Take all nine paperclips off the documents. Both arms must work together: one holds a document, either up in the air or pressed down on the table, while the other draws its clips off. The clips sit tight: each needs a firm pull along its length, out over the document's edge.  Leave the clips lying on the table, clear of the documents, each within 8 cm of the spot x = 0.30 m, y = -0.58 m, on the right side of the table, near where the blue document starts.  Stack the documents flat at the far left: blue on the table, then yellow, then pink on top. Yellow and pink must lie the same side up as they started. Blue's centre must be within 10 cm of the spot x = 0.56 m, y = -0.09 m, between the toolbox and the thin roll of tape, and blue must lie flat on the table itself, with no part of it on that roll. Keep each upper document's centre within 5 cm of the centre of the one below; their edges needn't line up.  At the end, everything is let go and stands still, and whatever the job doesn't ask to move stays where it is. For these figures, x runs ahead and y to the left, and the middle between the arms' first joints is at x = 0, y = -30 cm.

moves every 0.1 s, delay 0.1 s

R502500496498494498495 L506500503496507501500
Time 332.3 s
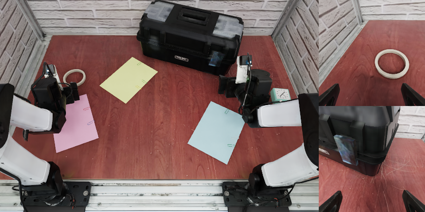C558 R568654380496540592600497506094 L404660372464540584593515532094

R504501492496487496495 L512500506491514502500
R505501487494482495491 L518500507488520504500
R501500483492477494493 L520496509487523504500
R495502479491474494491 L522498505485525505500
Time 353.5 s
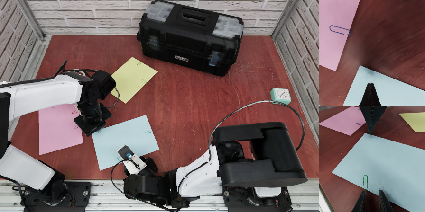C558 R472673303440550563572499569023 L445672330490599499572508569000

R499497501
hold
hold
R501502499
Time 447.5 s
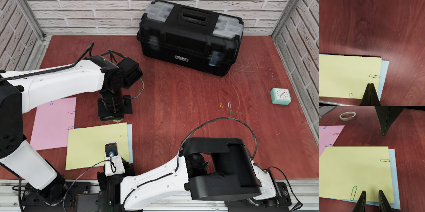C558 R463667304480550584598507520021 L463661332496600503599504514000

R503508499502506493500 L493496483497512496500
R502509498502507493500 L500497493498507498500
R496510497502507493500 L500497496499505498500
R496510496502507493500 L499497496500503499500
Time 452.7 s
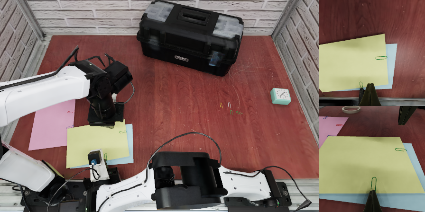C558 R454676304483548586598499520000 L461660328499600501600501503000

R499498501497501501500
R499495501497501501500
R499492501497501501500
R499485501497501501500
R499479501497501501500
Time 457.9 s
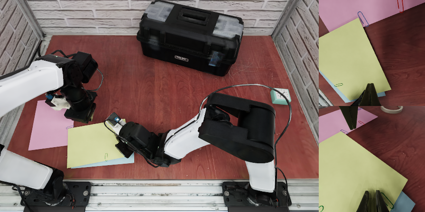C558 R462674328432557547556499583015 L440660335498600498519502598000

R489477493502468509500 L500499499500496499500
R492478493502468509500 L500498499500497499500
R494477492502467509500 L500498499
R497477490502467509506 L500499499
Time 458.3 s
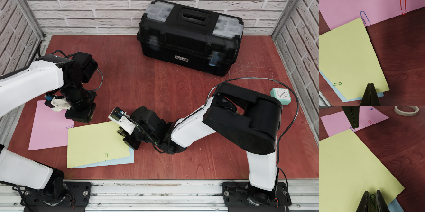C558 R464674331423556530537502593015 L440660335498600499516502599000

R500478487502466509506 L500499498
R504481484502466508505
R505483482501467508500
R502483481501472507500
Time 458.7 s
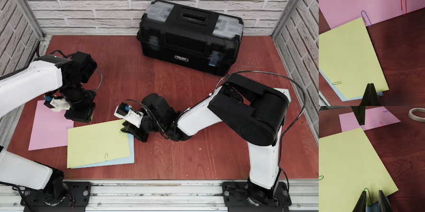C558 R468673332417555511515504599022 L440660334499600499515501599000

R499484483502477507500
R496485487502482507500
R496485492502485508500
R496486496502488508500
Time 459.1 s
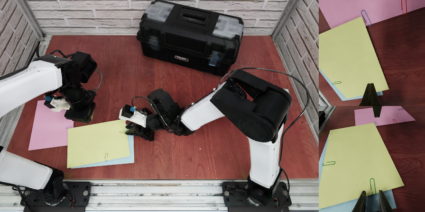C558 R471674330416554499502504600022 L440660334499600499515501599000

R496489497502488507500
R496491496501489506500
R495492495501490506500
R494493494500491505500
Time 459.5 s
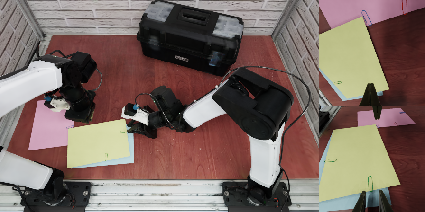C558 R472673332415552497498503600022 L440660334499600499515502599000

R493494493500492505500
R493493493500492505500
R493493494500493505500
R493492494500493505500
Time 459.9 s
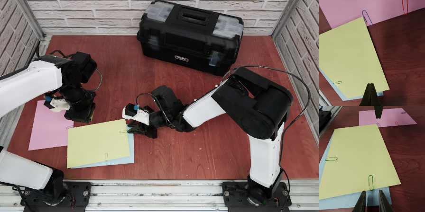C558 R472673331415552495496503600022 L440660334499600498515502599000

R494493495500494504500
R495493497500496503500
R497496498500497502500
R499499499
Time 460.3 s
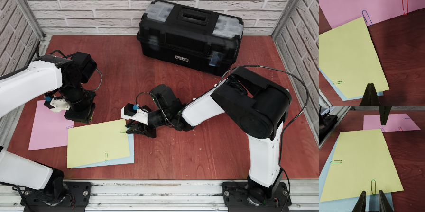C558 R471671330413549491491503600022 L440660334499600498515502599000

hold
hold
hold
hold
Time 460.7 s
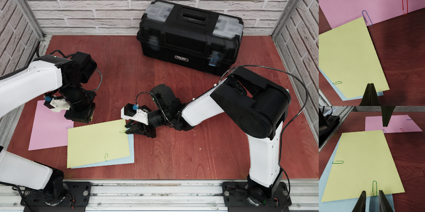C558 R471671330413549490490503599022 L440660334499600498515502599000

R491502501
R481504502
R484508501
R491510499
R498513497
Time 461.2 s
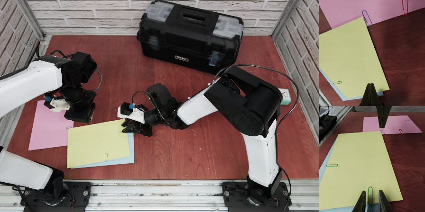C558 R467673331413549490489503599022 L440660334499600498515502599000

R499515498
R502518496499502497500
R505519494497502495500
R508521493496502493494
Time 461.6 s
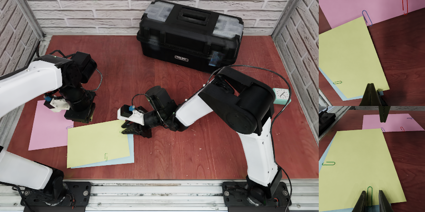C558 R467675331413548490489502599022 L440660334499600498515502599000

R510525491495503491494
R510525491495503491492
R510524491495503491495
R510524492495503491494
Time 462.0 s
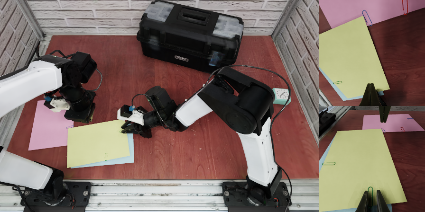C558 R467675331413548490489502599013 L440660334499600498515502599000

R510524492495503491500
R510523493495503491500
R510523493495503491500
R510522493495503492493
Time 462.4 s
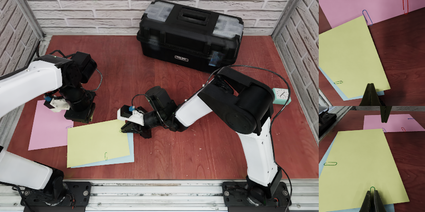C558 R467675331413547489489502599008 L440660334499600498515502599000

R509521493496503492493
R505511496498502496495
R500502498500501499495
R500499498500501499495
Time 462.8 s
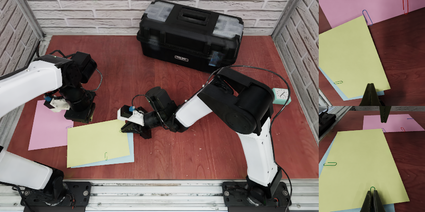C558 R467675331412547490490502599007 L440660334499600498515502599000

R501496498
R501490498
R501483498
R501476498
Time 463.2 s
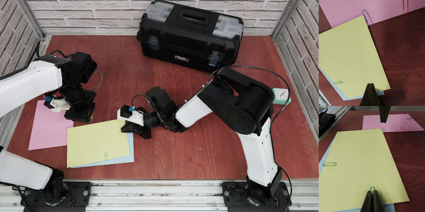C558 R467675331413548491490502600007 L440660334499600498515502599000

R501470499
R500472500
R498476500
R496479501502499503495
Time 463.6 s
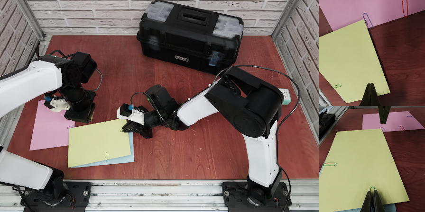C558 R468673330415551491492505600007 L440660334499600498515502599000

R495480502502499504495
R495479502502499504495
R494479502503499504495
R495480502502498504495
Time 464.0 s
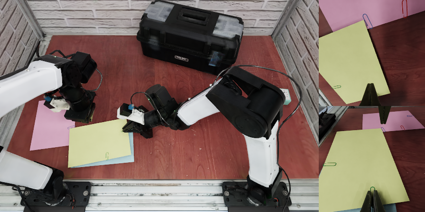C558 R469673330415552490492506600007 L440660334499600498515502599000

R494482503503498505495
R493484503503498505495
R494487502503498505495
R495490501502498504495
